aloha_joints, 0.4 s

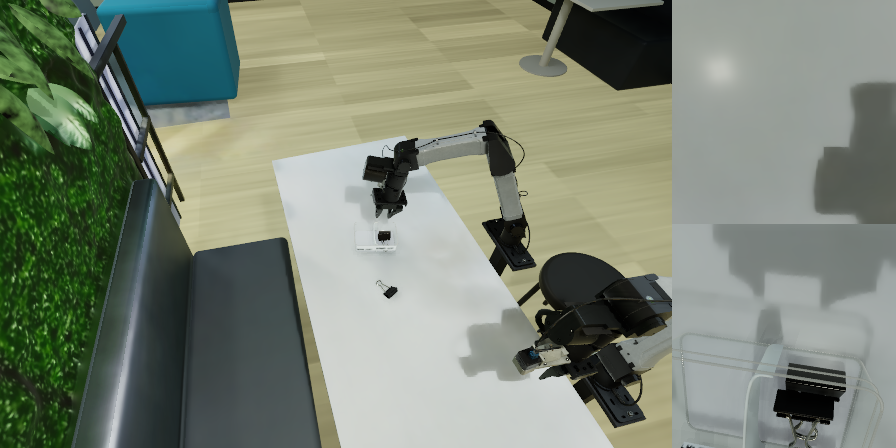R joints -18 116 98 -63 0 79, 405 -364 93, 15 -5 -99, -98 13 -15, 38. L joints -2 74 76 -74 -2 -6, 262 226 204, 30 2 -95, 7 -100 0, 26. Camera 727 422 979, -14 -66 -74, -98 22 -1
[-0.035, 1.288, 1.319, -1.300, -0.031, -0.100, 0.28, -0.322, 2.026, 1.716, -1.099, -0.001, 1.384, 0.41]

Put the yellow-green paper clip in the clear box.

[-0.035, 1.288, 1.319, -1.300, -0.031, -0.100, 0.28, -0.509, 2.117, 1.874, -1.184, 0.001, 0.732, 0.35]
